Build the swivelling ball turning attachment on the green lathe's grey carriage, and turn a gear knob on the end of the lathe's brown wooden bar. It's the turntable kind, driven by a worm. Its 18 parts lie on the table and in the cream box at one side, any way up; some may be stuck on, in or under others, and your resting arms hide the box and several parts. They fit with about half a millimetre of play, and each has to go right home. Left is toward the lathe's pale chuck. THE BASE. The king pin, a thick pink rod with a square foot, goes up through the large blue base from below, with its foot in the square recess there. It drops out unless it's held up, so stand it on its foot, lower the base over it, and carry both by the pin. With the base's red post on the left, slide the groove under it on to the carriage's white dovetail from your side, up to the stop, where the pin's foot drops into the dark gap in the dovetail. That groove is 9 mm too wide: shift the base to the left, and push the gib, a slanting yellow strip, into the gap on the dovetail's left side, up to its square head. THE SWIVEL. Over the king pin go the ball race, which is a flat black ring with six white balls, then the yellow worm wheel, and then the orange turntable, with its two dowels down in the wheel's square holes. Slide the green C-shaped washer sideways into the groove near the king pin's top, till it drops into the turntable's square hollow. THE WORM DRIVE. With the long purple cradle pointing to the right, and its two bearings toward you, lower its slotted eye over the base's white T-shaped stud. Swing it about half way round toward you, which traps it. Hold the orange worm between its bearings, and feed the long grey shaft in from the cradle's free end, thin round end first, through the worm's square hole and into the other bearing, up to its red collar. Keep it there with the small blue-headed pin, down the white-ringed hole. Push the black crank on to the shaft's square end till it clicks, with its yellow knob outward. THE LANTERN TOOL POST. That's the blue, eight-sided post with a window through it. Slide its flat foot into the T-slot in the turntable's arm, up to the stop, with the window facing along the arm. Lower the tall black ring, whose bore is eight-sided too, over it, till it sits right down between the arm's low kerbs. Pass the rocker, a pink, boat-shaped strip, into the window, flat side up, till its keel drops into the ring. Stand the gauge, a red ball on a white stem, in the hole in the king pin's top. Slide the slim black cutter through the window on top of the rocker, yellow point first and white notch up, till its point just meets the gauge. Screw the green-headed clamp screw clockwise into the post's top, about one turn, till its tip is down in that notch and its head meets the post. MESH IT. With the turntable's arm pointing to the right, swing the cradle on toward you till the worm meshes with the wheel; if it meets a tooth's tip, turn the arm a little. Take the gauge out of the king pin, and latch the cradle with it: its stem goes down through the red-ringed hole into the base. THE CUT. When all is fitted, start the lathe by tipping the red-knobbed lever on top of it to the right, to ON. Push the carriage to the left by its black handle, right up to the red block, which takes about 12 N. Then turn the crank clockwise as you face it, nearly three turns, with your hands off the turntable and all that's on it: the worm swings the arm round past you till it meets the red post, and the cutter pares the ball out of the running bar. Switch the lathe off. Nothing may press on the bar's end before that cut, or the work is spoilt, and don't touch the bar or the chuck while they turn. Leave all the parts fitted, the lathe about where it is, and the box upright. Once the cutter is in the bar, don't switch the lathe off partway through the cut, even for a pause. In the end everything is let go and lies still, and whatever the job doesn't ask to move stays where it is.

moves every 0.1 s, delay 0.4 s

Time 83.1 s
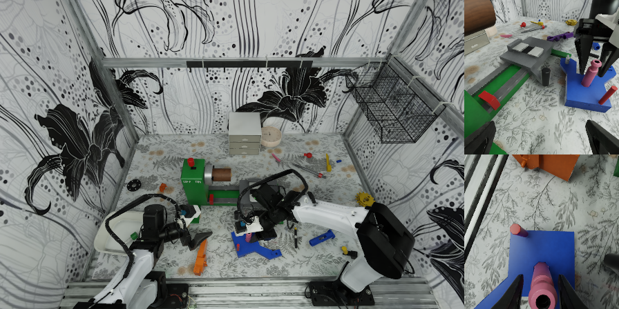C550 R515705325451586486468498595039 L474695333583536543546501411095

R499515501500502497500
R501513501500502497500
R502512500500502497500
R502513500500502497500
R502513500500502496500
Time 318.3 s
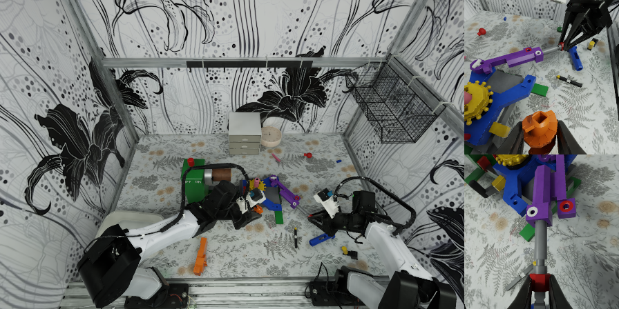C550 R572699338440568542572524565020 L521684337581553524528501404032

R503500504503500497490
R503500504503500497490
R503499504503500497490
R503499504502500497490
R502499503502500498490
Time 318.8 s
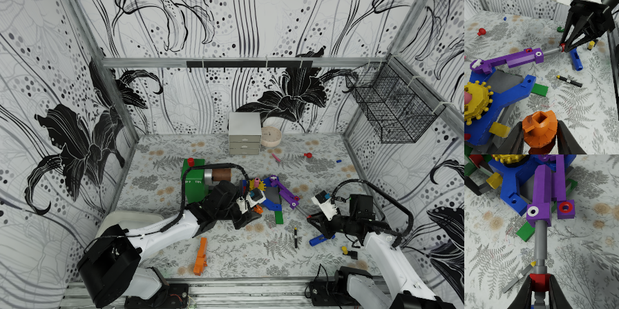C550 R572699337444569546575518564020 L521684337581553524528501404032

R502499503
R502499502
R502499502
R502500502
R501499502
R501499501
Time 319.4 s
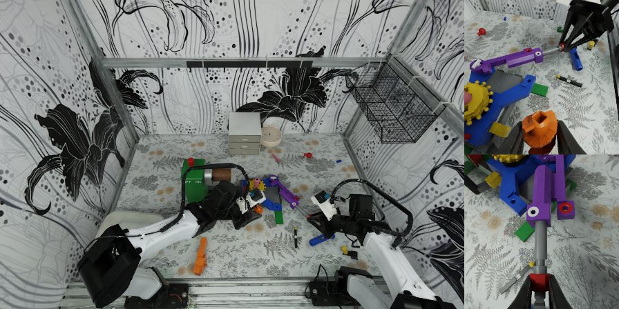C550 R572699338445570546574516565020 L521684337581553524528501404032

hold
hold
L507501511508504506490
L513502521517507512490
L523504535528513521490
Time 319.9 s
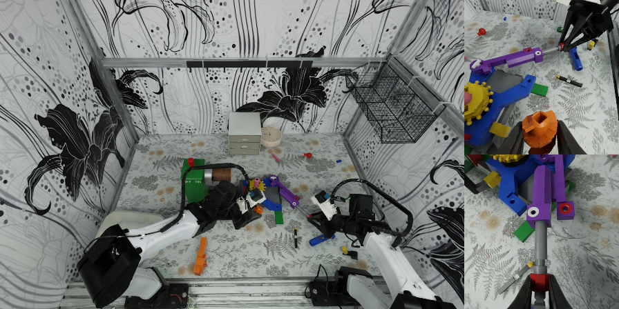C550 R572699338446570547574514565020 L521684337581553524528501404032

L528504544536517527490
L530506548540522533490
L528511549540525537490
L524515546537527539490
L520517542534528540490
L513518534528527537490
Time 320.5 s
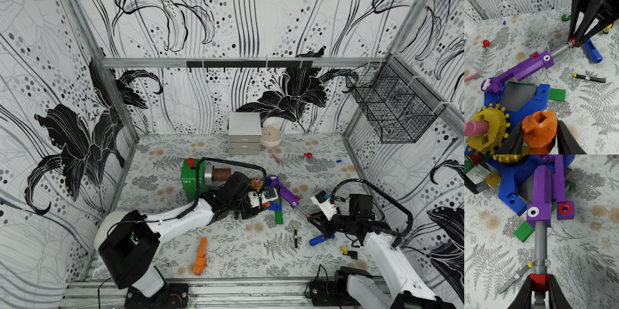C550 R572699338446570547574514565020 L529685348574561528513528405032

L509519528523525534490
L503518519517520529490
L501517514512516524490
L499515508508513519490
L499512507506510515490
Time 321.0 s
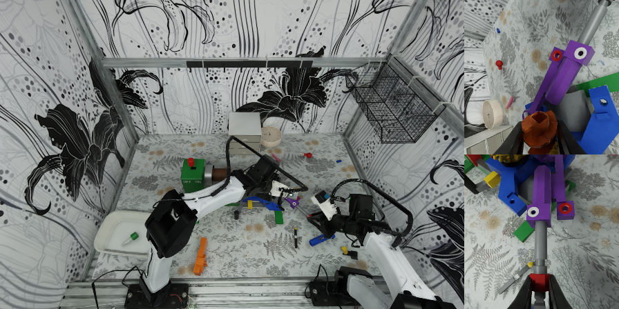C550 R572699338446570547574514565020 L542687366558573537466562429032

L497510504504507511490
L497508502502504508490
L498507501500502505490
L499506501500501504490
L500505501
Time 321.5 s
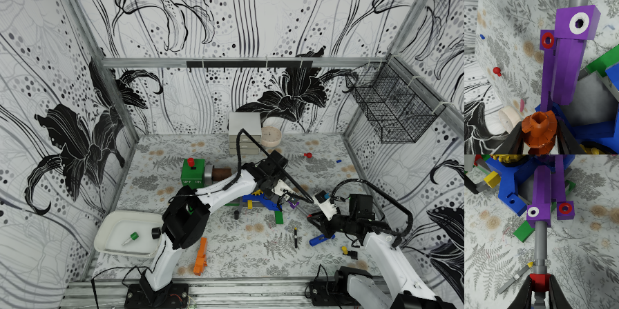C550 R572699338446570547574514565020 L544690371547579538441561447032

L500506501
L500506501
L500504500
hold
hold
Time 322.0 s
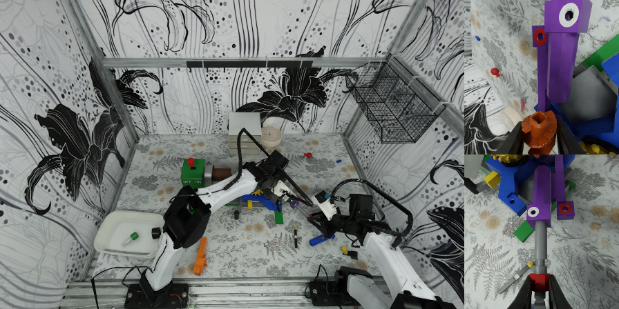C550 R572699338446570547574514565020 L543691372545581539437559450032

hold
hold
hold
hold
L500502500499500500490
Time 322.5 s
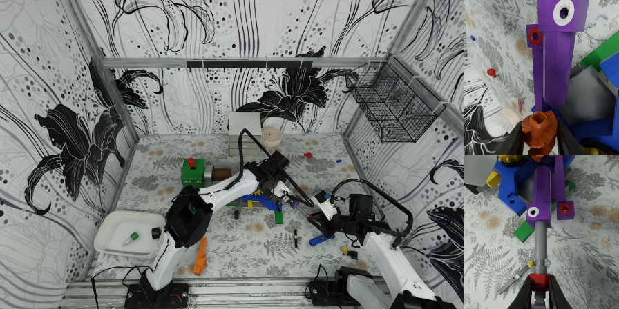C550 R572699338446570547575515565020 L543692372543582538436557450032

L501505500499501501490
L501509500498501502490
L501509499498501502490
L500507498
L499504498
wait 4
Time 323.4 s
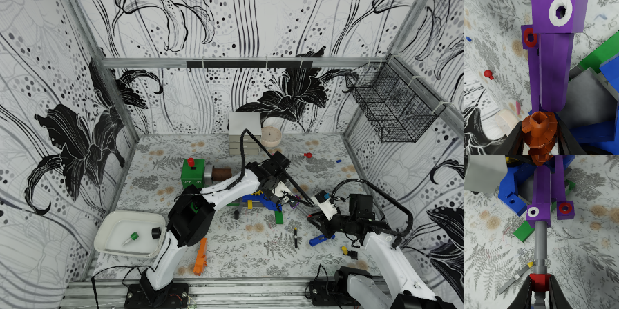C550 R572699338446570547575515565020 L543694372542583537434556449032

L500501498
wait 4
L500502498
L500504499
L500506499
L500507499
L500509499
L500509500
L500509500
L500508501
L501508501
L501509502
L501509502
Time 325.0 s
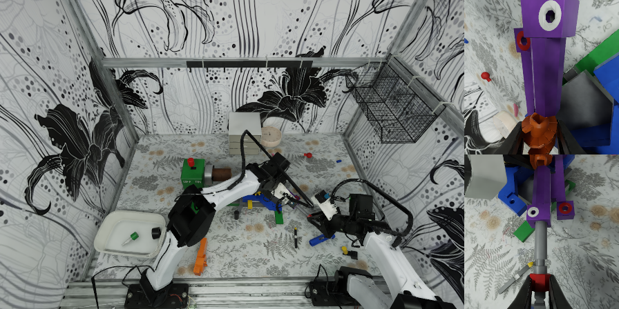C550 R572699338446570547575515565020 L543696371542584536434555449032

L501510501
L500510501
L500509501
L500507501
L500506501
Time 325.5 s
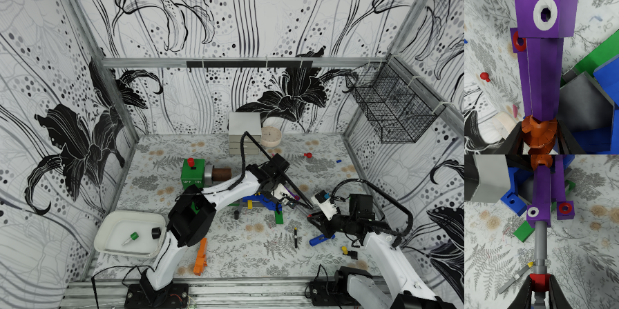C550 R572699338446570547575515565020 L543697371542583536434555449032

L500507501
L500507501
L500506501
L500503501
hold
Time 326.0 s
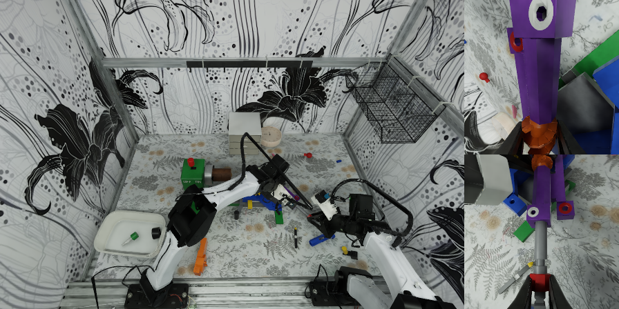C550 R572699338446570547575515565020 L543698371542583536434555449032

hold
hold
R499500502
R497500504
R497500505
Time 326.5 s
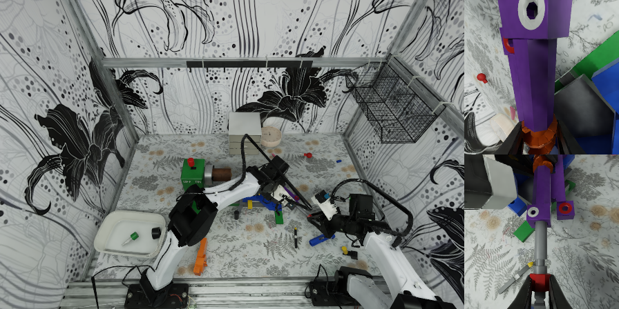C550 R572699338446570547575515565020 L544699371542583536434555449032

R496500507
R496500508
R496500508
R496501508
R496501508
R495500508
R495500509
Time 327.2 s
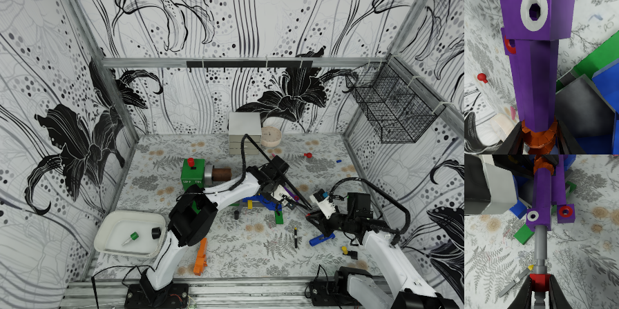C550 R571699339445570546575515565020 L544699371542583536434555449032

R495499510502501500490 L499499500
R495499510 L498498499
R496499508 L498498499
R497500507 L498498499
R500500500500500500490 L500500500
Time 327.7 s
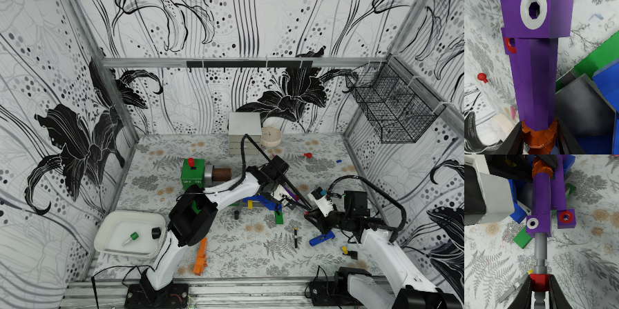C550 R570699341446570546575516564020 L543699372542583536434555449032

hold
hold
hold
L500500500500500500514
L500500500500500500508
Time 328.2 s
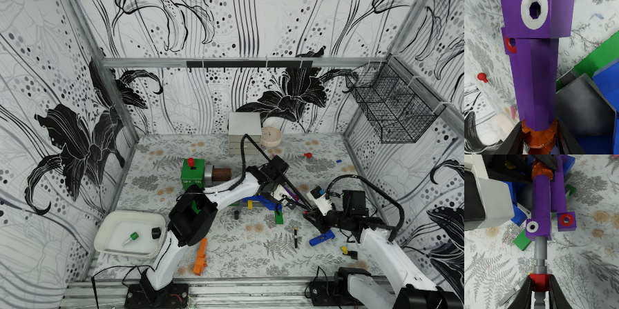C550 R569699342446570546575516564020 L543699372542583536434556449032

L500500500500500500506
hold
hold
hold
hold
L496493497
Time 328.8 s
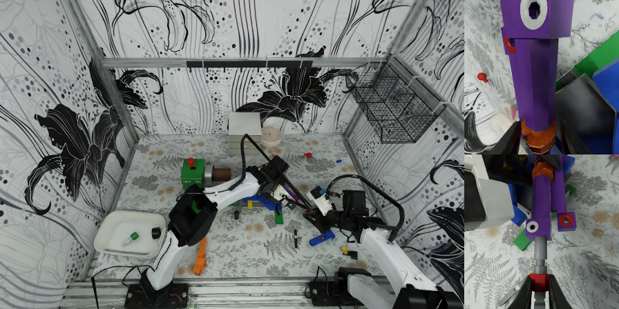C550 R569699342446570546575516564020 L543699372542583536434556449040

L492486493
L489479490
L486471488
L488471490
L492477493
L495484496
L496490496
L497490497
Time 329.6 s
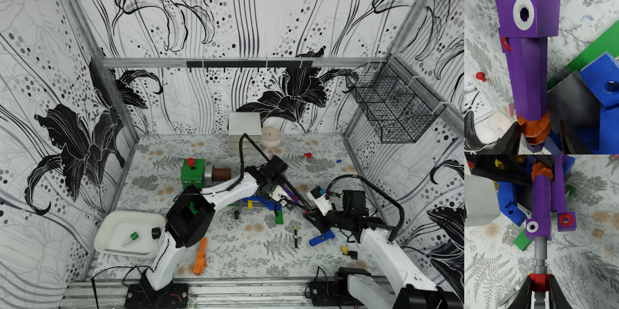C550 R569699342446570546575516564020 L541697370541584536434554449040

L497489497
L498489498
L499489498
L500493499
hold
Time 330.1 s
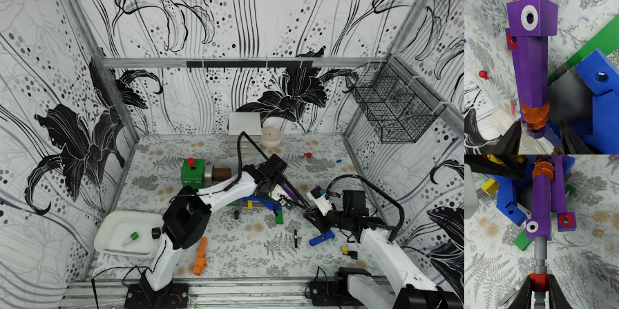C550 R569699342446570546575516564020 L540695369541584536434554449040

L500503500
L500503500
L500503500
L500503500
L500502500
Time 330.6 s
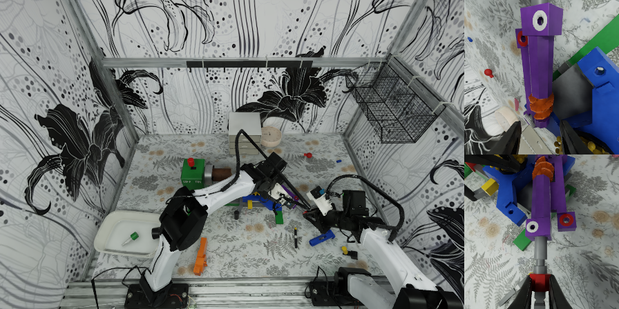C550 R569699342446570546575516564020 L540692368542583537434556449040

L500502500
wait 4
R498500502
R496500504
R495500506
R494500508
R500500500
R500500500500500500490
hold
hold
R499502500494500506490
R499501500489500513490
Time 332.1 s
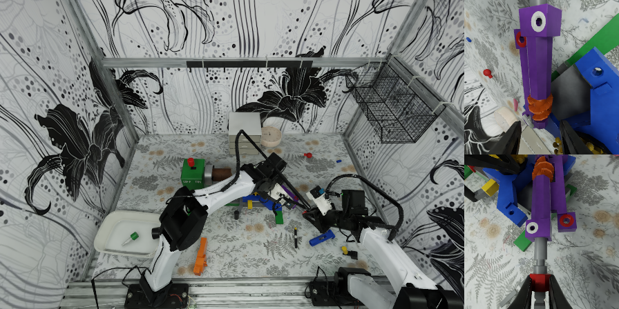C550 R569699342446570546576517563020 L540692368542583536434556449040

R498500500496499506490
R498499500505499495490
R500500499514499485490
R501502500516500480490
R501505501505502491490
R500507503494503502490
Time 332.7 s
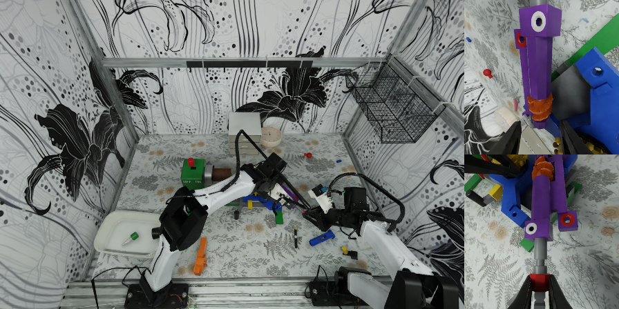C550 R568699342440569541574527562020 L540692368542583536434556449040

R499509503485503512490
R498505502483503517490
R499504499492502507490
R501506495501502495490
R502507495508502484490
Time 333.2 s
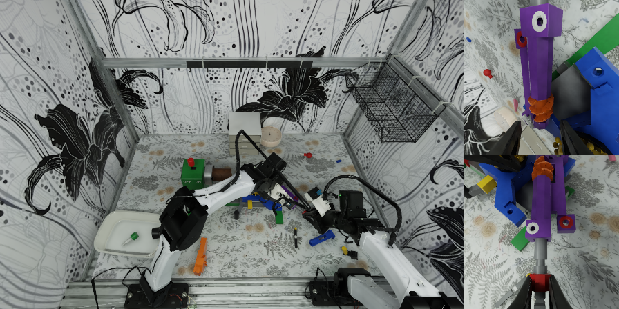C550 R568699342448571547576512564020 L540692368542583536434556449040

R502509497510502479490
R502510500501503490490
R502511500491504502490
R502511500490504506490
R501508499493504505490
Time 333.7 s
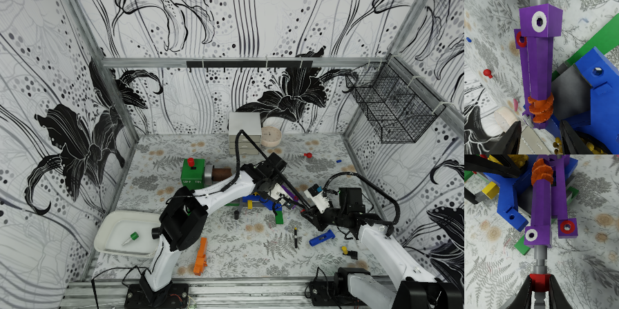C550 R567699343447571546575515564020 L540692368542583536434556449040

R502509496495504501490
R503510495495504500490
R503510496496504499490
R503510496496504499490
R500500500500500500490
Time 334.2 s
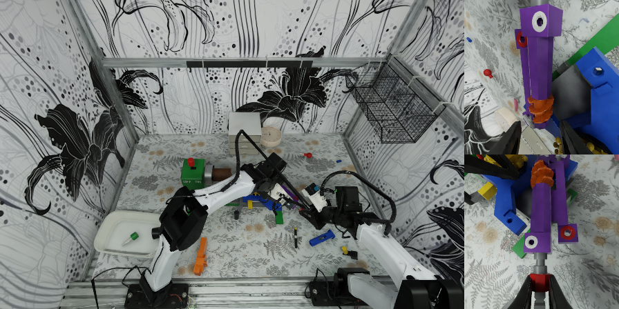C550 R566699345447572545576515564020 L540692368542583536434556449040

R500500500
hold
hold
hold
hold
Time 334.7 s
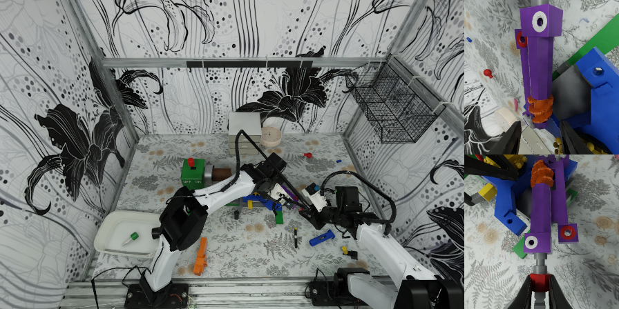C550 R566699345447571545576516563020 L540692368542583536434556449040

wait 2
R499500502
R497500504
R496500506
R495500507
R495500508
R495500508
R495501508
R495501508
R495501508
R495501509
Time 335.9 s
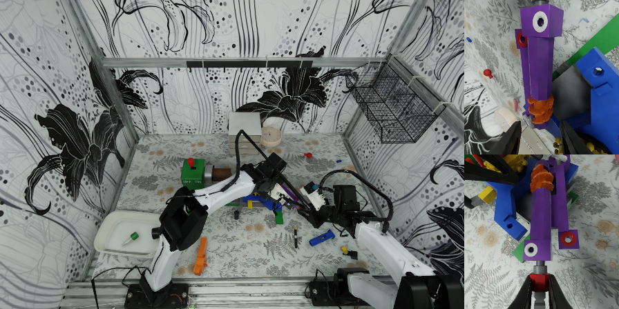C550 R565699346447571546576516563020 L540692368542583536434556449040

R496501507
R498501505
R498501505
R498501505
R498501505
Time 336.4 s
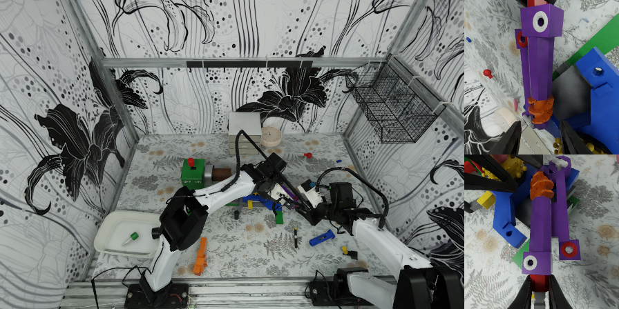C550 R563699348446571545576517563020 L540692368542583536434556449040

R498501505
R498501505
R498501505
R499501502
R500501500500500500490
R500501500500500500514
R500501500500500500511
R500501500500500500508
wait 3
R504497495
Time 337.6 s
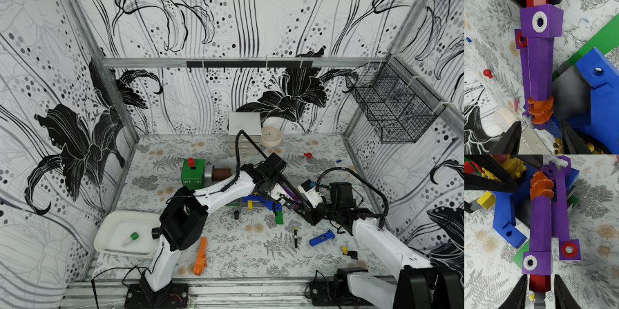C550 R563699348446571545576517563031 L540692368542583536434556449040

R508494490
R510491487
R508493488
R505495487
R504496488
R504494488
R504492489
R504492489
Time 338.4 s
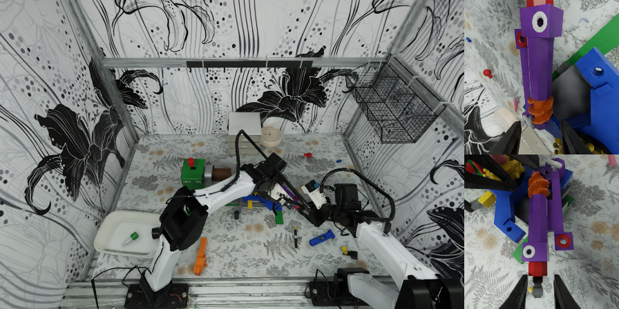C550 R565697347448571547577516562030 L540692368542583536434556449040

R504491490
R503491492
R501492494
R499492497
R499492499
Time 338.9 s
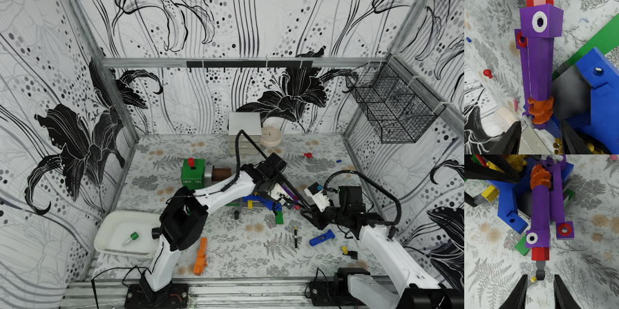C550 R567696343448572546577517562030 L540692368542583536434556449040

R499491499
R499491500
R499492500
R499495500
hold
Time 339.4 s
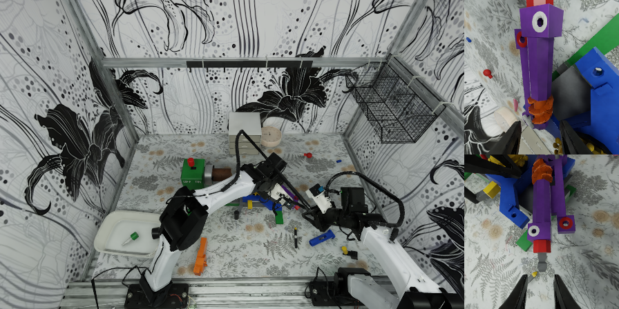C550 R568696342447572545577518562030 L540692368542583536434556449040

hold
hold
hold
hold
R510491514497508497500 L497492505495493496500
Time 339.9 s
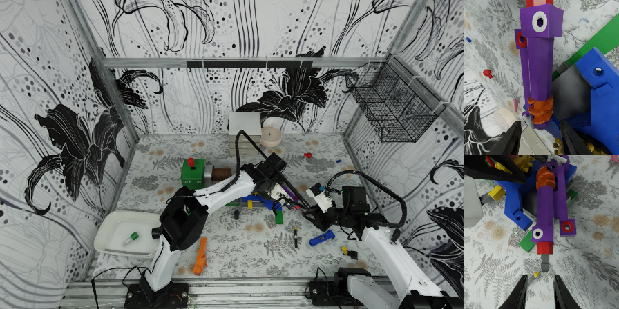C550 R568694341446571545575517563030 L540692368542583536434556449040

R519482526493516495500 L494485509489486492500
R534476545489529492500 L489472510481477487500
R545479554484539489500 L484461512476469483500
R555491559482548488500 L480455497471464481500
R560500561482553488500 L479456480467462480500
R563510562486556487500 L478455455464462480500
R564514562489558487500 L478444440465462479500
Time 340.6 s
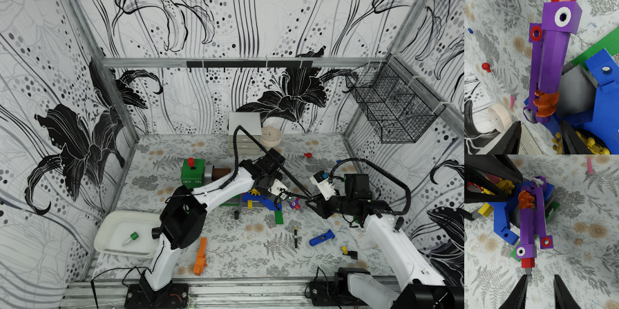C550 R572685352455574549584516552030 L538688371544583534445555437040

R564519563495559485500 L478442433469464480500
R563520564500560484500 L480450431471468482500
R561525563506559483500 L482465439473473486500
R559526565511558481500 L482476448475476489500
R556532561516556480500 L487484467483483493500
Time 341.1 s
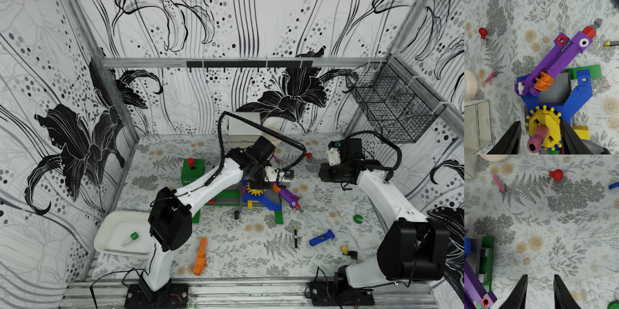C550 R589682376492586550600509500030 L532678365547585525487534407040

R554536559519553479500 L492487480490489495500
R546539547520546479500 L496488490495494497500
R539539538519539480500 L496489493498496497500
R530533525517531482500 L496488493499498498500
R524527519515525484500 L497488494
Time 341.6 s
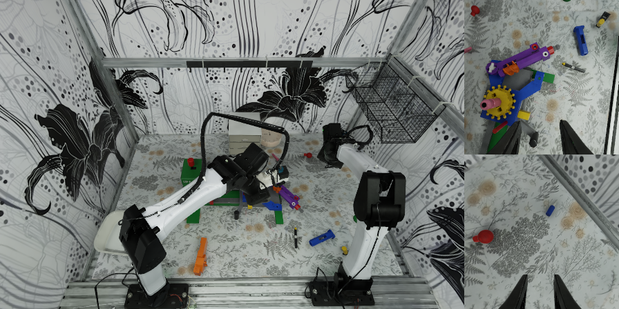C550 R608694403538583541579494439030 L526666344554583516522505403040

R516515509511518487500 L498487494
R509506503508512490500 L499489496
R505501499505508492500 L500492498
R504501499503506493500 L500496500
R502502498502505493500 L501498501
